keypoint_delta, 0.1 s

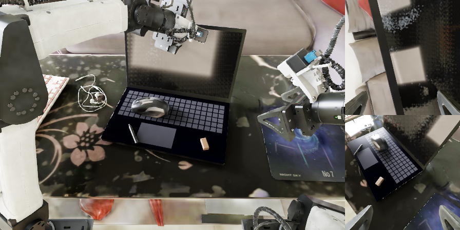R 228 358 308, -52 64 57, 75 1 67, 94. L 32 321 581, 53 53 67, -30 85 -43, 94. Camera 549, 0 78 62, 100 0 0

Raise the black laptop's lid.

R500500500500500500500500500 L505499542509486517503476500
